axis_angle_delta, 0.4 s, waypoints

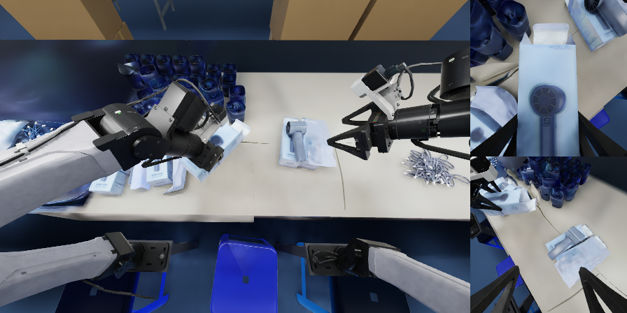R 284 -242 253, 40 57 -71, 74 -66 -11, 92. L 276 83 163, 38 -31 -87, -63 -78 0, 70. Camera 51 7 555, 46 1 -89, 1 -100 -1

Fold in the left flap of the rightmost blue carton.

right position: 0.2 5.6 -1.2; rotation: 0.33 -0.26 0.91 24.1
left position: 0.1 -2.6 2.1; rotation: 0.01 0.01 -1.00 23.4; gripper: 6.7
